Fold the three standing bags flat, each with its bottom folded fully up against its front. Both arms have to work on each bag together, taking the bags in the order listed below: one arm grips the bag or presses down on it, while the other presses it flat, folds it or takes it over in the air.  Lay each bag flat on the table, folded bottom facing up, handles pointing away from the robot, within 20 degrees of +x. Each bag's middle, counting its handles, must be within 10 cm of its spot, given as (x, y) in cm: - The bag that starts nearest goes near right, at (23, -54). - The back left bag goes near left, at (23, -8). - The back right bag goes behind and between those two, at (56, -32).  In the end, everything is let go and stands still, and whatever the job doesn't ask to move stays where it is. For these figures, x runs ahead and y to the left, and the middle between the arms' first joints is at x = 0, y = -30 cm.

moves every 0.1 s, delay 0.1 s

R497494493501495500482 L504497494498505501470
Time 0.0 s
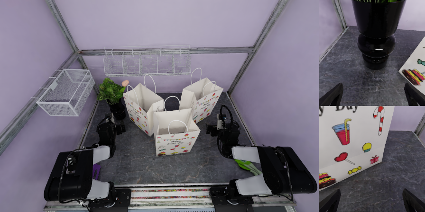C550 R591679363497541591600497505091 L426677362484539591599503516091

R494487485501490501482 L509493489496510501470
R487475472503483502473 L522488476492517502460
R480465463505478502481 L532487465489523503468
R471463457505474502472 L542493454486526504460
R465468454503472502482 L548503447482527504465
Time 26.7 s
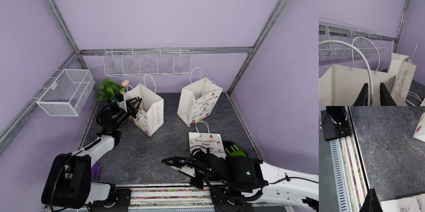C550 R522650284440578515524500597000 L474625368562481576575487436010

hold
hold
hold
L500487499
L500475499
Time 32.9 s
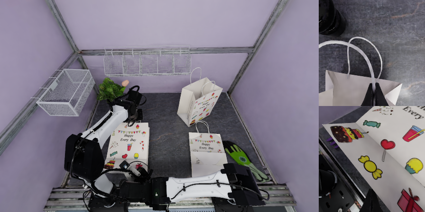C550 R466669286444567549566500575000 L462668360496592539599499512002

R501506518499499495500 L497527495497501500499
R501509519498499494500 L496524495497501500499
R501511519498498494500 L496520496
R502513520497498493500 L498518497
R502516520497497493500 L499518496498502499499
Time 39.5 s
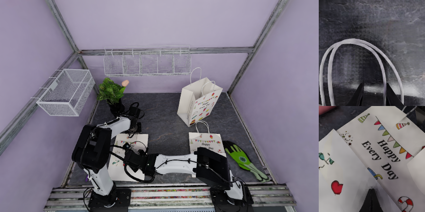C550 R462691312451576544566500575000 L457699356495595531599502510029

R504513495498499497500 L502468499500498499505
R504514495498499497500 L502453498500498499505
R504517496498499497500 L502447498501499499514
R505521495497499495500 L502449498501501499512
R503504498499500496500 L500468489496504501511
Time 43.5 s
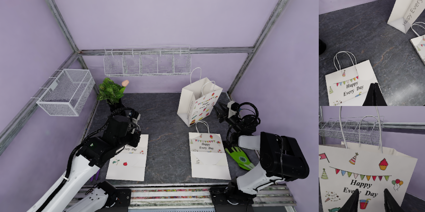C550 R586643372447488584585487552037 L474645328533570564591496458000

R506443497523504497500 L498530490492509510500
R506444497522504497500 L498521492494507508500
R506449496520504497500 L499510495497505506500
R505460494516504498500 L500503498500503503500
R503471494512503499500
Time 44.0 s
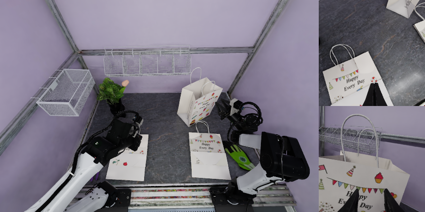C550 R587636373447481583585482550037 L473653325531577555588499452000

R501482495508502499500
R500491498505501499500
R500497499
hold
hold
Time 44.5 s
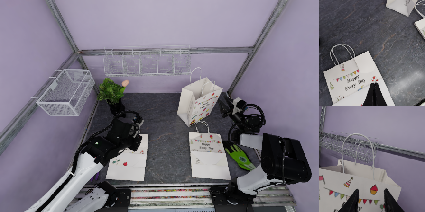C550 R588628371449472581586475545037 L473653325531578555587501450000

R499502501
R500503501
R500502501
R500502501
R499502501
R499503501
R500503501
R500503501
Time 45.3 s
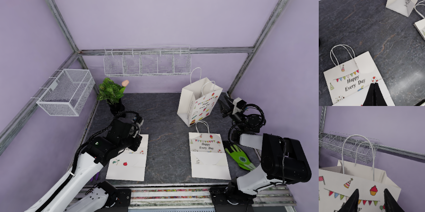C550 R588628371449472581586475545037 L473653325531577555587501450000

R500503501
R500502501
R500502500
R499502500
R499501500
hold
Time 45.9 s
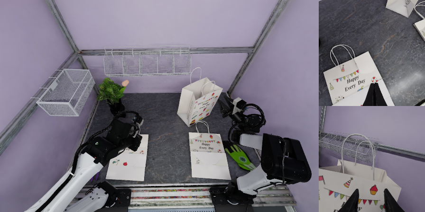C550 R588628371449472581586475545037 L473653325531577555587501450000

R496499508
R492496516
R488493526
R485495530
R487499529497502501500
R493503521497503501500
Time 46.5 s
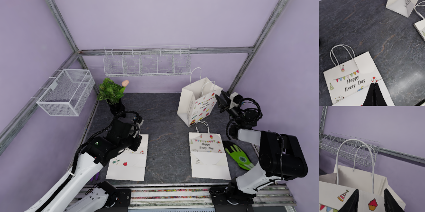C550 R584624377448471580585473546037 L473653325531577555587501450000

R495504518497503501500
R496504517497502501500
R494502517
R494502514
R495502512
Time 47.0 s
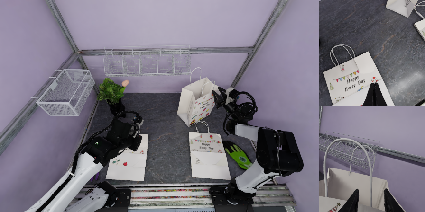C550 R581623384449472581586474545037 L473653325531577555587501450000

R495503511
R495502511
R494502511
R495503509
R497504507
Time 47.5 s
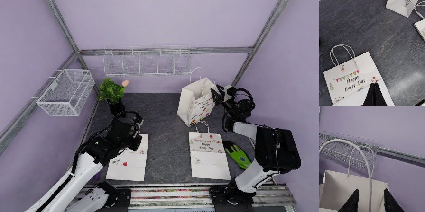C550 R579622387449472581586474545037 L473653325531577555587501450000

R499505505
R499504504
R499503503
R499503503
R498503502
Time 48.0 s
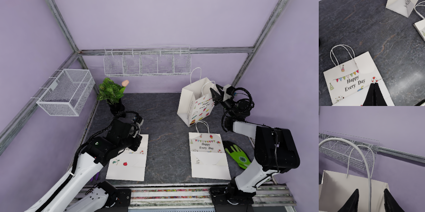C550 R579622388449473582586475545037 L473653325531577555587501450000

R498502501
hold
hold
hold
R500499500501500500462
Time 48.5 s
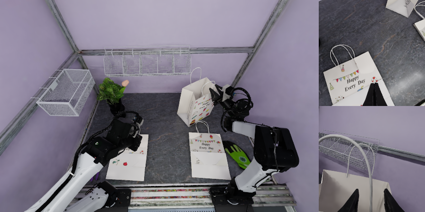C550 R579623389450473582586475545037 L473653325531577555587501450000

R500499500501500500462
R500499500500500500484
hold
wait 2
R500487499
R500475500
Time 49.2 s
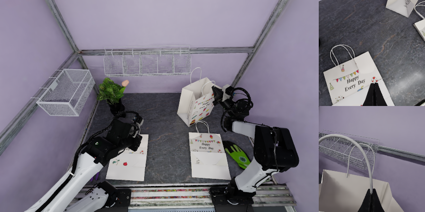C550 R579623389450473582586475545002 L473653325531577555587501450000

R500476499
R500479496
R500485494
R499490495
R499489495
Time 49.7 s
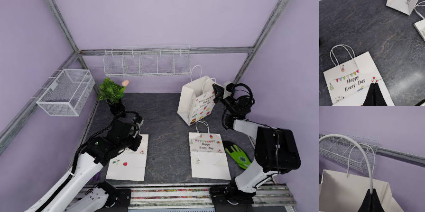C550 R579620390450475583586476545002 L473653325531577555587501450000

R499488494
R499488494503500500498
R499491496
R500496498
hold
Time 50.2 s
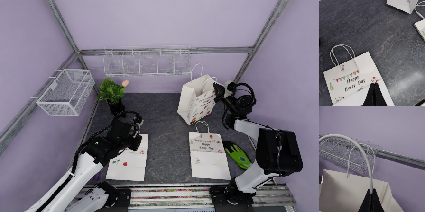C550 R579617389450473582586476545002 L473653325531577555587501450000

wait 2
R491496496499502499498
R481491493497503498498 L500501499501501499500
R463486487493505495498 L503503497502502499500
R453485484489507494498 L506506495503503498500
R448493484483510492498 L512510492505504497500
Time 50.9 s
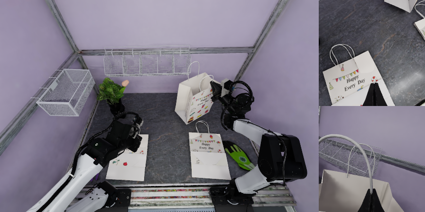C550 R570610385450474582586474544002 L473654324532577556587501450000

R448502489479512491498 L515513490506505496500
R449511493475516490498 L521519485507504495500
R449518494473518488498 L525522484508503495500
R451527494470520487498 L532529481508502494500
R455532494469521486498 L535532481509500493500
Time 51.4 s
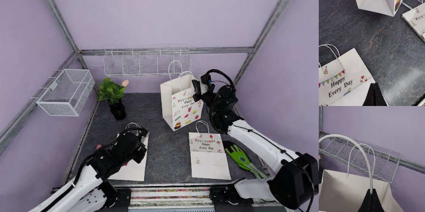C550 R540602376454492589587474542002 L482665315540574555580501440000

R463540497468522486498 L536532484510498492500
R468552501466522485498 L536529487511497490500
R476566502465522486498 L535522496511496489500
R482571500465522487498 L535519501511496488500
R491572498468520489498 L530507510511496487500
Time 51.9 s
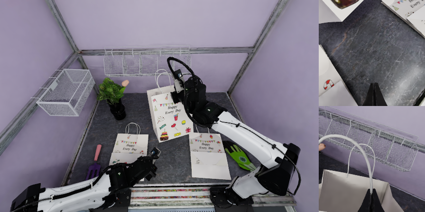C550 R519606373473526593591475534002 L495683303547569555573504432000

R498570497472518491498 L526498514511497487500
R504562496477515493498 L521487517509498487500
R506553497482512495498 L517486516508499489500
R505536497488508496498 L510489512506499493500
R503523498492505498498 L505494508504499497500
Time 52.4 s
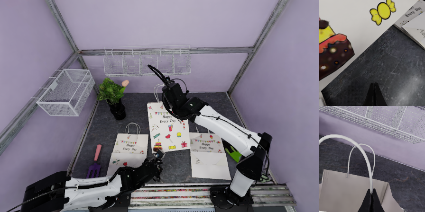C550 R517625372491552585594475525002 L503686305554559560574501433000

R501515500495503498498 L502496507503499499500
R499513501496502499498 L500498506
R499514501497501498498 L499499505
R498515502497501498498 L498500505
R498513502497501498498 L498500505
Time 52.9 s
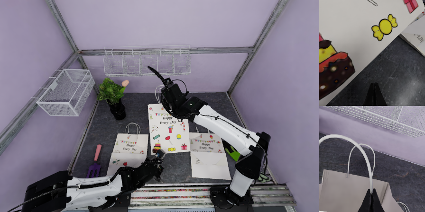C550 R518626371494554584594476523002 L504685306555557561574500433000

R499510501 L499500504
R500506500 L499500502
R501504499
R501502499
R500502499
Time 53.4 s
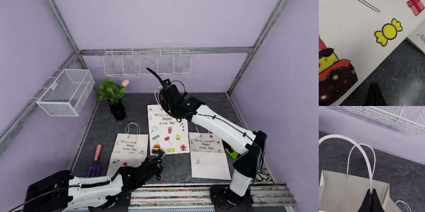C550 R517629372495556583595476522002 L504685307554557562575502433000

R500502499
hold
hold
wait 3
R500504504 L501490498499500500500
R499508509498499499498 L501480496498500501500
